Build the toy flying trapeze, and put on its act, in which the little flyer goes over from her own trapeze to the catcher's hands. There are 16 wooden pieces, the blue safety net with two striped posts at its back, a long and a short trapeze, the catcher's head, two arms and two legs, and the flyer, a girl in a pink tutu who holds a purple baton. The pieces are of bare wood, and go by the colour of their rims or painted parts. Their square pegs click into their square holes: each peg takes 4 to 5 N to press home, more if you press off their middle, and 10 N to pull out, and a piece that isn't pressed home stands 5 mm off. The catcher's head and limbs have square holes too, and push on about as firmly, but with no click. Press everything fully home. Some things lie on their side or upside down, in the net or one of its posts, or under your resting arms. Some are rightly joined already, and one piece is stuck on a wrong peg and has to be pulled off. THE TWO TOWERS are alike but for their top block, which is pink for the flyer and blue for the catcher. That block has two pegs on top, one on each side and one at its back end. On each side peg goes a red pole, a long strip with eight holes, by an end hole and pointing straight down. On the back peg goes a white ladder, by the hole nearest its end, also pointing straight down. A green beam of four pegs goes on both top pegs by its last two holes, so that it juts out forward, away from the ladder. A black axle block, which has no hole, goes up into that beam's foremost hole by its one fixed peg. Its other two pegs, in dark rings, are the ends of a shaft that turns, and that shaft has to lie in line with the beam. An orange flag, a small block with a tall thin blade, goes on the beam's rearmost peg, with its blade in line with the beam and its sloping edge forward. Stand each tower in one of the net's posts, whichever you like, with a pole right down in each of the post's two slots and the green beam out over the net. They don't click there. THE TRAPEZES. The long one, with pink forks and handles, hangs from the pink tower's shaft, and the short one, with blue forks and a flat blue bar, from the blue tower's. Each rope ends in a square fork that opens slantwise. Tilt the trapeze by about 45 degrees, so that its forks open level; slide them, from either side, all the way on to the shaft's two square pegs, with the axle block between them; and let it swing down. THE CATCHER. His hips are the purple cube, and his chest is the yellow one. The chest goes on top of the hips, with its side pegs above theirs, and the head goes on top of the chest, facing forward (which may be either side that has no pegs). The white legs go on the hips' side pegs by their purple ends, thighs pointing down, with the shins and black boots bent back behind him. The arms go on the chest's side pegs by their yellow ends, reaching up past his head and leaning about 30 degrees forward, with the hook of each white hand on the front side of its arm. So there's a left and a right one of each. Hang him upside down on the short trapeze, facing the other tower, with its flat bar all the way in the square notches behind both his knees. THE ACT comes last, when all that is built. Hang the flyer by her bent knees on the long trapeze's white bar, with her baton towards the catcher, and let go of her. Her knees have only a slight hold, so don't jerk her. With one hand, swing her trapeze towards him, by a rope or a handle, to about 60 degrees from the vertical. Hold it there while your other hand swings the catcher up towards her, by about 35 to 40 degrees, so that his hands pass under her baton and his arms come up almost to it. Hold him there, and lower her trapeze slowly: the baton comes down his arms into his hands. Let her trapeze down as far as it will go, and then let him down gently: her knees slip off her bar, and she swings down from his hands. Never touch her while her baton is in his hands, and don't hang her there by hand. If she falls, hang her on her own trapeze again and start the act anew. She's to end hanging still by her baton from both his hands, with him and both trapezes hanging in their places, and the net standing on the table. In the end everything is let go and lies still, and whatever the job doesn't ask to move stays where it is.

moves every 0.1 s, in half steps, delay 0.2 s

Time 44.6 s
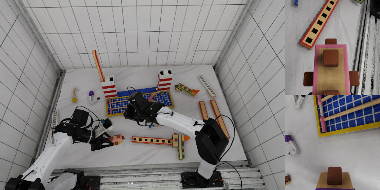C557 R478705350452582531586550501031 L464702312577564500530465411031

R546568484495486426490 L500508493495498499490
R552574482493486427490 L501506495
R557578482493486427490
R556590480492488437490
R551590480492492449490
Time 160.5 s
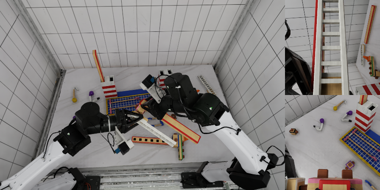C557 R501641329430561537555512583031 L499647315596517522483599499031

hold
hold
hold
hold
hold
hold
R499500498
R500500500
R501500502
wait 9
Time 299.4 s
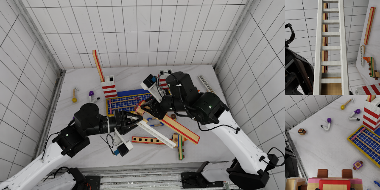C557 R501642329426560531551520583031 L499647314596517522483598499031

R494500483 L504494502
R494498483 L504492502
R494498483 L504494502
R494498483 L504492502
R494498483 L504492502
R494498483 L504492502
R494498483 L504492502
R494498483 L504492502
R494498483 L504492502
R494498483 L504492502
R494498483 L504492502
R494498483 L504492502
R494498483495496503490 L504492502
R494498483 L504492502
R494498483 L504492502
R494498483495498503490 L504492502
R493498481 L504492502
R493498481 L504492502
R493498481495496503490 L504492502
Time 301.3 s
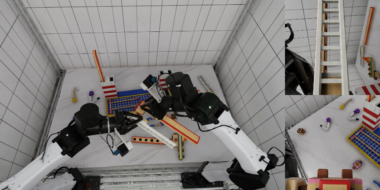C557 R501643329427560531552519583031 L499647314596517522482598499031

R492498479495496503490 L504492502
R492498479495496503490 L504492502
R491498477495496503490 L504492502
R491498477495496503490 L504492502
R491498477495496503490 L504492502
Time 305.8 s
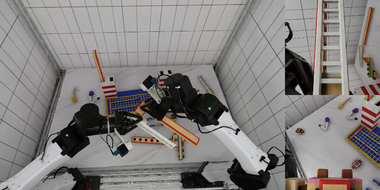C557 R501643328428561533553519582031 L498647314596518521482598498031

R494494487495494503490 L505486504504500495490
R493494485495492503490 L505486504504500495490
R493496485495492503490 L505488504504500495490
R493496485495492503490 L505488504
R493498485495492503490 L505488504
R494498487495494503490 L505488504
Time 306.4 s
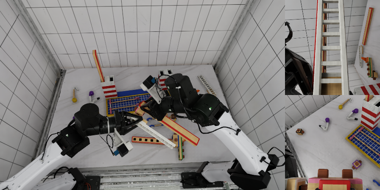C557 R501643328427560533553519583031 L499647314596518521482598498031

R493498485495494503490 L505488504
R493498485495492503490 L505488504
R493498485495492503490 L505488504
R493498485495494503490 L505488504
R493498485495494503490 L505488504
R493498485495492503490 L505488504
R494498487495494503490 L505488504
R490498480491490505490 L505488504
R489496474490486506490 L505488504
R487496471488484507490 L505488504
R487496471488484507490 L505488504
R487496471488486507490 L505488504
R490496476491488505490 L505488504
R491498482493492504490 L505488504
R494498487495494503490 L505488504
R494498487495494503490 L505488504
R494498487495494503490 L505488504
R494498487495494503490 L505488504
R494498487495494503490 L505488504
R494498487495494503490 L505488504
R493498485495494503490 L505488504
R493498485495494503490 L505488504
R494498487495494503490 L505488504
R494498487495494503490 L505488504
R494498487495494503490 L505488504
R493498485495494503490 L505488504
R493498485495494503490 L505488504
R494498487495494503490 L505488504
R494498487495494503490 L505488504
R494498487495494503490 L505488504
R494498487495494503490 L505488504
R494500487495494503490 L505488504
R494500487495492503490 L505488504
R493500488495492503490 L505488504
R494500490495492503490 L505488504
R494500490493492504490 L505488504
R494502490493492504490 L505488504
R494502490493492504490 L505488504
R494502490493492504490 L505490504
R495504491493492504490 L505490504
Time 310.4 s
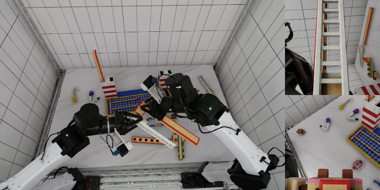C557 R501643328427560532553520583031 L499647314596518521482598498031

R495504491493492504490 L505490504
R493506493492492502490 L505490504
R493506493492492502490 L505492504
R493508493492492502490 L505492504
R493506493492492502490 L505492504
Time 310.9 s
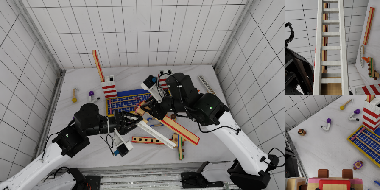C557 R501642328426560531552521583031 L499647314596517521482598499031

R494508494494494501490 L505492504
R494508494494494501490 L505492504
R494508494494494501490 L505492504
R494508494492494502490 L505492504
R494508494492494502490 L505492504
R494508494492494502490 L505494504
R494510494494494501490 L503494505
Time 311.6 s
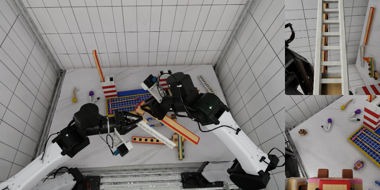C557 R501642328426559531551521583031 L499647314596517521483598499031

R494510494494494501490 L504494502
R494510494494494501490 L504494502
R494510494494494501490 L503494505
R494510494494494501490 L503494505
R494510494494494501490 L505494504
R494510494494494501490 L504494502
R494510494494494501490 L504494502
R494510494494494501490 L503494505
R494510494494494501490 L505494504
R494510494494494501490 L504494502
R494510494494494501490 L503494505
R492516491489492502490 L503494505
R491520489485490502490 L504494502
R491520489485490502490 L504494502
R491520489487490501490 L504494502
R491518489488492500490 L504494502
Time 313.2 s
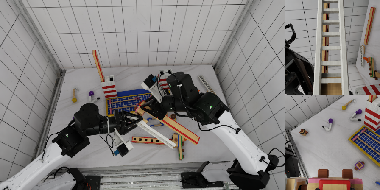C557 R501643329425559529550523583031 L499646314596517522483599499031

R494512490493494500490 L504494502
R495504491497496499490 L504494502
R495506491 L504494502
R495506491 L504494502
R495506491 L504494502
R495506491 L504494502
R495506491 L504494502
R495506491 L504494502
R495506491 L504494502
R495506491 L504494502
R495506491 L504494502
R495506491 L504494502
R495506491 L504494502
R495506491 L504494502
R495506491 L504494502
R493508488495494499490 L504494502
R490512483493492500490 L504494502
R490512483493492500490 L504494502
R490512483493492500490 L504494502
R493508488496494500490 L504494502
R496506493497496499490 L504494502
R495506491 L504494502
R495506491 L504494502
R495506491 L504494502
R495506491 L504494502
R495506491 L504494502
R495506491 L504494502
R495506491 L504494502
R495506491 L504494502
R495506491 L504494502
R495506491 L504494502
R495506491 L504494502
R495506491 L504494502
R495506491 L504494502
R496504493 L504494502
R496504493 L504494502
R496504493 L504494502
R497502495 L504494502
R497502495 L504494502
R497502495 L504494502
R497502495 L504494502
R497502495 L504494502
R497502495 L504494502
R497502495 L504494502
R497502495 L504494502
R497502495 L504494502
R497502495 L504494502
R497502495 L504494502
R497502495 L504494502
R497502495 L504494502
R497502495 L504494502
R497502495 L504494502
R497502495 L504494502
R495504491494494501490 L504494502
R493504488491492501490 L504494502
R493504488491492501490 L504494502
R493504488493492500490 L504494502
R495502491496494500490 L504494502
R497502495498496501490 L504494502
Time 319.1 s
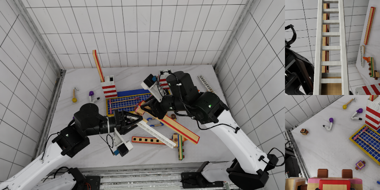C557 R501643329425560529550523583031 L499646314596517522483599499031

R497502495 L504494502
R497502495 L504494502
R497502495 L504494502
R497502495 L504494502
R497502495 L504494502
R497502495 L504494502
R497502495 L504494502
R497502495 L504494502
R497502495 L504494502
R497502495 L504494502
R497502495 L504494502
R497502495 L504494502
R497502495 L504494502
R494502490495494503490 L504494502
R492504484492492502490 L504494502
R492504484492492502490 L504494502
R492504484492492502490 L504494502
R494502490495494503490 L504494502
R497502495498496501490 L504494502
R497502495 L504494502
R497502495 L504494502
R497502495 L504494502
R497502495 L504494502
R497502495 L504494502
R497502495 L504494502
R497502495 L504494502
R497502495 L504494502
R497502495 L504494502
R497502495 L504494502
R497502495 L504494502
R497502495 L504494502
R497502495 L504494502
R497502495 L504494502
R497502495 L504494502
R497502495 L504494502
R498502497 L504494502
R498502497 L504494502
R497502495 L504494502
R497502495 L504494502
R498502497 L504494502
R498502497 L504494502
R497502495 L504494502
R497502495 L504494502
R497502495 L504494502
R497502495 L504494502
R497502495 L504494502
R497502495 L504494502
R497502495 L504494502
R497502495 L504494502
R496502493494496501490 L504494502
R495504491492494502490 L504494502
R495504491492494502490 L504494502
R495504491492494502490 L504494502
R496502493494496501490 L504494502
R497500495498496501490 L504494502
R497502495 L504494502
R498502497 L504494502
R497502495 L504494502
R497502495 L504494502
R498502497 L504494502
R498502497 L504494502
R497502495 L504494502
R497502495 L504494502
R497502495 L504494502
R498502497 L504494502
R498502497 L504494502
R497502495 L504494502
R497502495 L504494502
R496504490494494501490 L504494502
R493506485489492502490 L504494502
R493506485489492502490 L504494502
R493506485489492502490 L504494502
R496504490494494501490 L504494502
R498500497498498501490 L504494502
R497502495 L504494502
R497502495 L504494502
R497502495 L504494502
R497502495 L504494502
R497502495 L504494502
R497502495 L504494502
R498502497 L504494502
R497502495 L504494502
R497502495 L504494502
R498502497 L504494502
R497502495 L504494502
R498502497 L504494502
R497502495 L504494502
R498502497 L504494502
R498500497 L504494502
R498500497 L504494502
R498500497 L504494502
R498500497 L504494502
R498500497 L504494502
R498500497 L504494502
R498500497 L504494502
R498500497 L504494502
R498500497 L504494502
R498500497 L504494502
R498500497 L504494502
R498500497 L504494502
R498500497 L504494502
R498500497 L504494502
R496500493494496501490 L504494502
R495502491494494501490 L504494502
R495502491494494501490 L504494502
R495502491494494501490 L504494502
R496500493496496500490 L504494502
R498500497 L504494502
R498500497 L504494502
R498500497 L504494502
R498500497 L504494502
R498500497 L504494502
R498500497 L504494502
R498500497 L504494502
R498500497 L504494502
R498500497 L504494502
R498500497 L504494502
R498500497 L504494502
R498500497 L504494502
R498500497 L504494502
R498500497 L504494502
R495500491495494503490 L504494502
R493500488493492504490 L504494502
R493500488493492504490 L504494502
R493500488493492504490 L504494502
R496500493495496503490 L504494502
R498500497498498501490 L504494502
R498500497 L504494502
R498500497 L504494502
R498500497 L504494502
R498500497 L504494502
R498500497 L504494502
R498500497 L504494502
R498500497 L504494502
R498500497 L504494502
R498500497 L504494502
R498500497 L504494502
R498500497 L504494502
R498500497 L504494502
R498502497 L504494502
R498500497 L504494502
R498500497 L504494502
R498500497 L504494502
R497500495 L504494502
R497500495 L504494502
R498500497 L504494502
R498500497 L504494502
R497500495 L504494502
R498500497 L504494502
R498500497 L504494502
R498500497 L504494502
R497500495 L504494502
R498500497 L504494502
R498500497 L504494502
R498500497 L504494502
R496500493495496503490 L504494502
R495500491493494504490 L504494502
R495500491495494503490 L504494502
R495500491495494503490 L504494502
R496500493497496502490 L504494502
R498500497 L504494502
R498500497 L504496502
R497500495 L504494502
R497500495 L504494502
R497500495 L504494502
R497500495 L504494502
R497500495 L504494502
R497500495 L504494502
R498500497 L504494502
R497500495 L504494502
R497500495 L504494502
R497500495 L504494502
R497500495 L504494502
R497500495 L504494502
R495500491495494503490 L504494502
R492500486493492504490 L504494502
R492500486493492504490 L504494502
R492500486493492504490 L504494502
R495500491495494503490 L504496502
R498500497498498501490 L504494502
R498500497 L504494502
R497500495 L504494502
R498500497 L504494502
R498500497 L504494502
R497500495 L504494502
R497500495 L504494502
R498500497 L504494502
R498500497 L504494502
R498500497 L504494502
R497500495 L504494502
R497500495 L504494502
R497500495 L504494502
R498500497 L504494502
R497500495 L504494502
R497500495 L504494502
R497500495 L504494502
R497500495 L504494502
R497500495 L504496502
R497500495 L504494502
R497500495 L504494502
R497500495 L504494502
R497500495 L504494502
R497500495 L504496502
R497500495 L504494502
R497500495 L504494502
R497500495 L504494502
R497500495 L504494502
R497500495 L504494502
R496500493495496503490 L504494502
R494500490495494503490 L504494502
R494500490495494503490 L504494502
R494500490495494503490 L504494502
R496500493497496502490 L504494502
R497500495 L504494502
R497500495 L504494502
R497500495 L504494502
R497500495 L504494502
R497500495 L504494502
R497500495 L504494502
R497500495 L504494502
R497500495 L504494502
R497500495 L504494502
R497500495 L504494502
R497500495 L504494502
R497500495 L504494502
R497500495 L504494502
R497500495 L504494502
R495500491495496503490 L504494502
R492500486493492504490 L504494502
R492500486493492504490 L504494502
R492500486493492504490 L504496502
R495500491495496503490 L504496502
R498500497497498502490 L504494502
R498500497 L504494502
R497500495 L504494502
R497500495 L504494502
R497500495 L504494502
R497500495 L504494502
R497500495 L504494502
R497500495 L504494502
R497500495 L504494502
R497500495 L504494502
R497500495 L504494502
R497500495 L504494502
R497500495 L504494502
R497500495 L504496502
R497500495 L504494502
R498500497 L504494502
R497500495 L504494502
R497500495 L504494502
R498500497 L504494502
R498500497 L504494502
R497500495 L504494502
R497500495 L504494502
R497500495 L504494502
R497500495 L504494502
R497500495 L504494502
R498500497 L504494502
R498500497 L504494502
R497500495 L504494502
R497500495 L504494502
R496500493495496503490 L504494502
R494500490495494503490 L504494502
R494500490495494503490 L504494502
R494502490495494503490 L504494502
R496500493495496503490 L504494502
R498500497497498502490 L504494502
R497500495 L504496502
R497500495 L504494502
R497500495 L504494502
R497500495 L504494502
R497500495 L504494502
R497500495 L504494502
R498500497 L504494502
R498500497 L504494502
R497500495 L504494502
R497500495 L504494502
R497500495 L504494502
R498500497 L504494502
R497500495 L504494502
R495500491495496503490 L504494502
R492500486493492504490 L504494502
R492500486493492504490 L504496502
R492500486493492504490 L504494502
R495500491495496503490 L504494502
R498500497498498501490 L504494502
R498500497 L504494502
R497500495 L504494502
R498500497 L504494502
R498500497 L504496502
R498500497 L504494502
R497500495 L504494502
R497500495 L504494502
R498500497 L504494502
R498500497 L504494502
R497500495 L504494502
R497500495 L504496502
R498500497 L504494502
R498500497 L504494502
R498500497 L504494502
R498500497 L504494502
R498500497 L504494502
R498500497 L504494502
R498500497 L504494502
R498500497 L504494502
R498500497 L504496502
R498500497 L504494502
R498500497 L504494502
R498500497 L504496502
R498500497 L504494502
R498500497 L504494502
R498500497 L504494502
R498500497 L504494502
R498500497 L504494502
R496500493495496503490 L504494502
R494500490493494504490 L504494502
R494500490493494504490 L504494502
R494500490493494504490 L504494502
R496500493495496503490 L504494502
R498500497497498502490 L504494502
R498500497 L504494502
R497500495 L504496502
R497500495 L504496502
R498500497 L504496502
R498500497 L504494502
R498500497 L504494502
R498500497 L504494502
R497500495 L504494502
R498500497 L504494502
R498500497 L504494502
R498500497 L504494502
R498500497 L504494502
R497500495 L504494502
R495500491495496503490 L504494502
R493498485493492504490 L504494502
R492498486493492504490 L504494502
R492498486493492504490 L504494502
R495500491495496503490 L504494502
R498500497497498502490 L504494502
R498500497 L504496502
R498500497 L504494502
R498500497 L504494502
R497500495 L504494502
R498500497 L504494502
R498500497 L504494502
R498500497 L504494502
R498500497 L504496502
R497500495 L504494502
R497500495 L504494502
R498500497 L504494502
R498500497 L504494502
R498500497 L504494502
R497500495 L504494502
R497500495 L504494502
R497500495 L504494502
R497500495 L504494502
R496500493 L504494502
R495498491 L504494502
R495498491 L504494502
R494498490 L504494502
R494498490 L504494502
R494498490 L504494502
R494498490 L504494502
R493498488 L504494502
R493498488 L504494502
R493498488 L504494502
R493498488 L504494502
R493498488 L504496502
R493498488 L504494502
R493498488 L504496502
R493498488 L504494502
R493498488 L504494502
R493498488 L504494502
R493498488 L504494502
R493498488 L504494502
R493498488 L504494502
R493498488 L504494502
R493498488 L504494502
R493498488 L504494502
R493498488 L504494502
R492498486 L504494502
R492496486 L504494502
R491496485 L504494502
R491496485 L504494502
R490496483 L504494502
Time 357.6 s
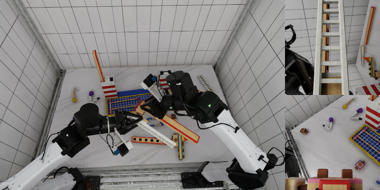C557 R501643329425560529550522584031 L499647314596517522483599499031

R490496483 L504494502
R490494483 L504494502
R490494480495496503490 L504494502
R490494480495496503490 L504492502
R490494480495496503490 L504492502
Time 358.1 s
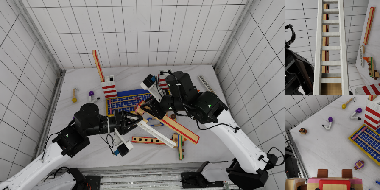C557 R500643329426560529551522583031 L499647314596517522483598499031

R490494480495496503490 L504492502
R490492480495496503490 L504492502
R491492482495496503490 L504492502
R491494482495496503490 L504492502
R491494482493496504490 L504492502
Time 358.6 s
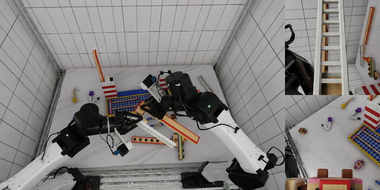C557 R500643329426561530551521583031 L499647314596517522483598499031

R491494482493496504490 L504492502
R491494482493496504490 L504492502
R490496483493496504490 L504492502
R490496483495496503490 L504492502
R491494482495496503490 L504492502
R491494482495496503490 L504492502
R491494482493496504490 L504492502
R491494482493496504490 L504492502
R490494480493496504490 L504492502
R490494480495496503490 L504492502
R490494480495494503490 L504492502
R489494478495494503490 L504492502
R488494477494494506490 L504492502
R488494477494494506490 L504492502
R488494477493494504490 L504492502
R487494475493494504490 L505492504
R487494475494494506490 L505492504
R487492475494494506490 L505492504
R487492475494494506490 L505492504
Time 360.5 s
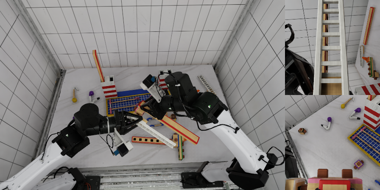C557 R500643329427561530552521583031 L499647314596517522482598499031

R487492475494494506490 L505492504
R487492475494494506490 L505492504
R487492475494494506490 L505492504
R487492475494494506490 L505492504
R487492475494492506490 L505492504
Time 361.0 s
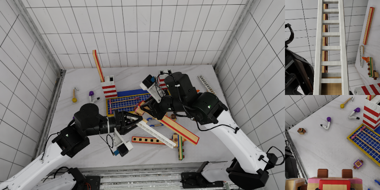C557 R500643329427561531552521583031 L499647314596518522482598499031

R487492475494492506490 L505492504
R487492475494492506490 L505492504
R487492475494492506490 L505492504
R487492475494492506490 L505492504
R487492475494492506490 L505492504
R487492475494492506490 L505492504
R487492475494492506490 L505492504
R487492475494492506490 L505490504
R487492475494492506490 L505492504
R486492473494492506490 L505492504
R488492472494492506490 L505492504
R488492472494492506490 L505492504
R487490471494492506490 L505492504
R487490471494492506490 L505492504
R486490469493492507490 L505490504
R486490469493492507490 L505490504
R486490469493492507490 L505490504
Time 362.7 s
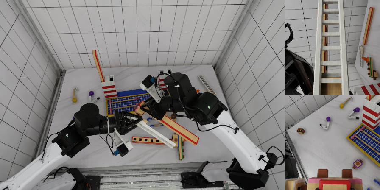C557 R500643328427561531553520583031 L498647314596518522482598498031

R485488467493492507490 L505490504
R485488467493492507490 L505490504
R485488467494492509490 L505490504
R485488467494490509490 L505488504
R485488467494490509490 L505488504
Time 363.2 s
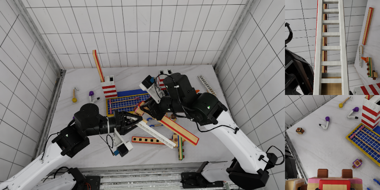C557 R500643328428562532553519582031 L498647314596518521482598498031

R486488469494490509490 L506490506
R486488469494490509490 L506490506
R486488469494490509490 L506490506
R486488469494490509490 L506490506
R486488469494490509490 L506490506
R486488469494490509490 L506490506
R486488469494490509490 L506490506
R486488469494490509490 L506490506
R486488469494490509490 L506490506
R486488469494490509490 L506490506
R486488469494490509490 L506490506
R486488469494490509490 L506490506
R487488471494490509490 L506490506
R489490474494490509490 L506490506
R490490476494490509490 L506490506
R491490477494490509490 L506490506
R491490477494490509490 L506490506
R491492477494490509490 L506490506
R491492477494490509490 L506490506
R491492477494490509490 L506490506
R491492477494490509490 L506488506
R491492477494490509490 L506490506
R491492477494490509490 L506490506
R491492477494490509490 L506488506
R491492477494490509490 L506490506
R491492477494490509490 L506490506
R491492477494490509490 L506490506
R491492477494490509490 L506490506
R491492477494490509490 L506490506
R491492477494490509490 L506490506
R489488471490488511490 L506490506
R488486465487486513490 L506490506
R486484462486484516490 L506490506
R486484462488484515490 L506488506
R486484462488484515490 L506490506
R487488468490486511490 L506490506
R489490474492488510490 L506490506
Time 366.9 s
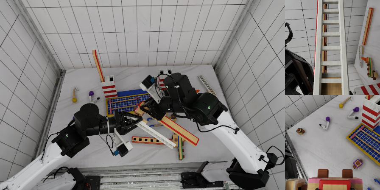C557 R500643328428561532553520582031 L498647314596518521482598498031

R491492477494490506490 L506490506
R491492477494490506490 L506490506
R491492477493490507490 L506490506
R491492477493490507490 L506490506
R491492477493490507490 L506490506
R491492477493490507490 L506490506
R491492477493490507490 L506490506
R491492477493490507490 L506490506
R491492477494490506490 L506490506
R491492477493490507490 L506490506
R491492477493490507490 L506490506
R491492477493490507490 L506490506
R491492477493490507490 L506490506
R491492477493490507490 L506490506
R487494463489486509490 L506490506
R484496454486482511490 L506490506
R480496444484480512490 L506490506
R482496443484480512490 L506490506
R481496446484480512490 L506490506
R479496447484480512490 L504490507
R482496455486482511490 L505490509
R483496461489482509490 L505490509
R485494467491484508490 L505490509505498497490
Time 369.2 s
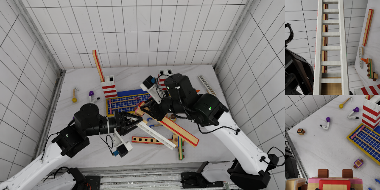C557 R500643328427561532554521582031 L499647313596518520482598498031

R486494473493486507490 L505490509505498497490
R487492480494488506490 L505490509505498497490
R489492481494488506490 L505490509505498497490
R489492481494488506490 L505490509505498497490
R489492481494488506490 L505490509
R489492481494488506490 L505490509
R489494481494490506490 L505490509
R489494481494490506490 L505490509
R489494481494490506490 L505490509
R489494481494490506490 L505490509
R489494481494490506490 L504490510
R489494481493490504490 L505490509
R489494481493490504490 L505490509
R489494481494490506490 L505490509
R489494481494490506490 L505490509
R489494481494490506490 L504492510
R490494483494490506490 L504492510
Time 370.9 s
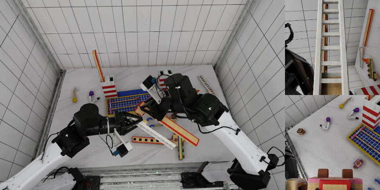C557 R500643328427561532553520582031 L499647313596518520482598498031

R490494483494490506490 L505490509
R490494483494490506490 L505490509
R490494483494490506490 L505490509
R491494485494490506490 L505490509
R491496485493490504490 L505492509
R492496486493490504490 L505490509
R493496488493490504490 L505490509
R493496488493490504490 L505492509
R494498490493490504490 L505492509
R494498490493490504490 L504492510
R494498490495490503490 L504492510
R495498491495492503490 L502492508
R495500491495492503490 L504492507
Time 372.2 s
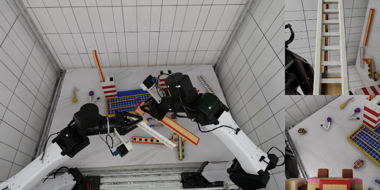C557 R500643328427561531552521583031 L499647313596517520483598498031

R495500491495492503490 L504492507
R496500493495492503490 L502492508
R498500492494494501490 L502492508
R498500492494494501490 L502492508
R498500492494494501490 L502492508
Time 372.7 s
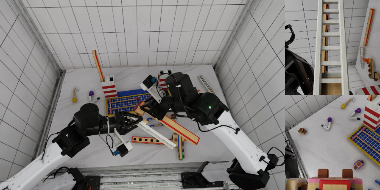C557 R500643328426560530551521583031 L499647313596517520483598499031

R498500492494494501490 L502494508
R498500492494494501490 L502492508
R498500492494494501490 L502492508
R498500492494494501490 L502492508
R498500492495494503490 L502492508
R498500492495494503490 L502492508
R498500492495494503490 L502492508
R498500492497494502490 L502492508
R498500492497494502490 L502494508
R498500492497494502490 L502494508
R498500492495494503490 L502494508
R498500492495494503490 L502494508
R494500487492492502490 L502494508
R493500481490490504490 L502494508
R493500481490490504490 L501494506
R493500481490490504490 L501494506
R494500487492492502490 L501494506
R498500492497496502490 L501494506
R498500492497494502490 L501494506
R498500492497494502490 L501494506
R498502492497494502490 L501494506
R498500492497494502490 L502494508
R498502492496496500490 L502494508
R498500492497496502490 L501494506
R498500492497496502490 L501494506
R498500492497494502490 L501494506
R498500492497494502490 L501494506
R498500492497494502490 L501494506
R498500492497496502490 L501494506
R498500492497496502490 L501494506
R498500492497496502490 L502494508
R495502484492492502490 L502494508
R495504480489490502490 L501494506
R494504475488488503490 L501494506
R494504475488488503490 L501494506
R493504476488488503490 L501494506
R496502482492490502490 L502494508
R497502488494494501490 L501494506
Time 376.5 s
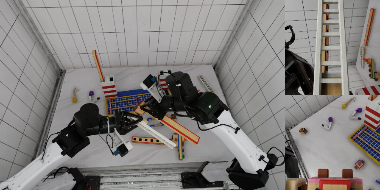C557 R500643328426560529551522583031 L499647314596517520483599499031

R498500492497496502490 L501494506
R498500492497496502490 L501494506
R498500492497496502490 L501494506
R498500492497496502490 L501494506
R498500492497496502490 L501494506
R498500492497496502490 L502494508
R498500492497496502490 L502494508
R498500492497496502490 L501494506
R498500492497496502490 L501494506
R498500492497496502490 L501494506
R498500492497496502490 L501494506
R498500492497496502490 L501494506
R498500492497496502490 L501494506
R498500492497496502490 L501494506
R498500492497496502490 L501494506
R498500492497496502490 L501494506
R499500494497496502490 L501494506
R499500494497496502490 L501494506
R499500494497496502490 L501494506
R499500494497496502490 L501494506
R500500496497496502490 L501494506
R500500496497496502490 L501494506
R500500496497496502490 L501494506
R500500496497496502490 L501494506
R500498496497496502490 L501494506
R500500496497496502490 L501494506
R500500496497496502490 L501494506
R500500496497496502490 L501494506
R500500496497496502490 L501494506
R500500496497496502490 L501494506
R500500496496496500490 L501494506
R500500496497496502490 L501494506
R500500496497496502490 L501494506
R500500496497496502490 L501494506
R500500496497496502490 L501494506
R499500491494492501490 L501494506
R499498487492490502490 L501494506
R499498487492490502490 L501494506
R499498487492492502490 L501494506
R499500491496494500490 L501496506
R499500494498498501490 L501496506
R499500494 L501496506
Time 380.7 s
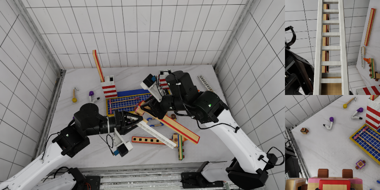C557 R501643328425560528550523584031 L499646314596517521483599499031

R499500494 L501496506
R499500494 L501496506
R499500494 L501496506
R499500494 L501496506
R499500494 L501496506
R500500496 L501496506
R499500494 L501496506
R499500494 L501496506
R499500494 L501496506
R499500494 L501496506
R500500496 L501496506
R499500494 L501496506
R498500489498496501490 L501496506
R498500485496494500490 L501496506
R499500487496494500490 L501496506
R499500487496494500490 L501496506
R498500489498496501490 L501496506
R500500496 L501496506
R500500496 L501496506
R499500494 L501496506
R499500494 L501496506
R499500494 L501496506
R499500494 L501496506
R499500494 L501496506
R499500494 L501496506
R499500494 L501496506
R499500494 L501496506
R499500494 L501496506
R499500494 L501496506
R499500494 L501496506
R499500494 L501496506
R499500494 L501496506
R500500496 L501496506
R501498495 L501496506
R501498495 L501496506
R501498495 L501496506
R501498495 L501496506
R501498495 L501496506
R501498495 L501496506
R501498495 L501496506
R501498495 L501496506
R501498495 L501496506
R501498495 L501496506
R501498495 L501496506
R501498495 L501496506
R501498495 L501496506
R501498495 L501496506
R501498495 L501496506
R501498490 L501496506
R501496486496494500490 L501496506
R501496486496494500490 L501496506
R502496487496494500490 L501496506
R501498490496496500490 L501496506
R501500495498498501490 L501498506
R501500495 L501498506
R501500495 L501498506
R501500495 L501498506
R501500495 L501498506
R501500495 L501498506
R501500495 L501498506
R501500495 L501498506
R501500495 L501498506
R501500495 L501498506
R501500495 L501498506
R501500495 L501498506
R501500495 L501498506
R501500495 L501498506
R500500488496494500490 L501498506
R501502483493492500490 L501498506
R500502481493492500490 L501498506
R500502481493492500490 L501498506
R500502481491492501490 L501498506
R502502487496494500490 L501498506
R500500493497498499490 L501498506
R501500495 L501498506
R501500495 L501498506
R501500495 L501498506
R501500495 L501498506
R501500495 L501498506
R501500495 L501498506
R501500495 L501498506
R501500495 L501498506
R501500495 L501498506
R501500495 L501498506
R501500495 L501498506
R501500495 L501498506
R501500495 L501498506
R501500495 L501498506
R501500495 L501498506
R501500495 L501498506
R501498495 L501498506
R501498495 L501498506
R501498495 L501498506
R501498495 L501498506
R501498495 L501498506
R501498495 L501498506
R501498495 L501498506
R501498495 L501498506
R501498495 L501498506
R501498495 L501498506
R501498495 L501498506
R501498495 L501498506
R501498495 L501498506
R501498495 L501498506
R501498495 L501498506
R502498492497496502490 L501498506
R502496487497494502490 L501498506
R502496487497494502490 L501498506
R503496489497494502490 L501498506
R502498492497496502490 L501498506
R501498495498498501490 L501498506
R501498495 L501498506
R501498495 L501498506
R501498495 L501498506
R501498495 L501498506
R501498495 L501498506
R501498495 L501498506
R501498495 L501498506
R501498495 L501498506
R501498495 L501498506
R501498495 L501498506
R501498495 L501498506
R501498495 L501498506
R501498495 L501498506
R503498489496494500490 L501498506
R503500482494492501490 L501498506
R503500482494492501490 L501498506
R503500482494492501490 L501498506
R503500482494492501490 L501498506
R503498489496496500490 L501498506
R501498495498498501490 L501498506
R501498495 L501498506
R502498496 L501498506
R501498495 L501498506
R501498495 L501498506
R501498495 L501498506
R501498495 L501498506
R501498495 L501498506
R501498495 L501498506
R501498495 L501498506
R501498495 L501498506
R501498495 L501498506
R501498495 L501498506
R501498495 L501498506
R501498495 L501498506
R501498495 L501498506
R501498495 L501498506
R501498495 L501498506
R501498495 L501498506
R502498496 L501498506
R501498495 L501498506
R501498495 L501498506
R501498495 L501498506
R501498495 L501498506
R501498495 L501498506
R502498496 L501498506
R502498496 L501498506
R501498495 L501498506
R501498495 L501498506
R501498495 L501498506
R502496492497496502490 L501498506
R503494489497494502490 L501498506
R503494489497494502490 L501498506
R503494489497494502490 L501498506
R502496492497496502490 L501498506
R501498495498498501490 L501498506
R501498495 L501498506
R502498496 L501498506
R501498495 L501498506
R501498495 L501498506
R502498496 L501498506
R501498495 L501498506
R501498495 L501498506
R501498495 L501498506
R501498495 L501498506
R501498495 L501498506
R502498496 L501498506
R501498495 L501498506
R501498495 L501498506
R501496490497496502490 L501498506
R502492485495494503490 L501498506
R503492482495492503490 L501498506
R503490482495492503490 L501498506
R503492482495492503490 L501498506
R502496487497496502490 L501500506
R499500494 L501500506
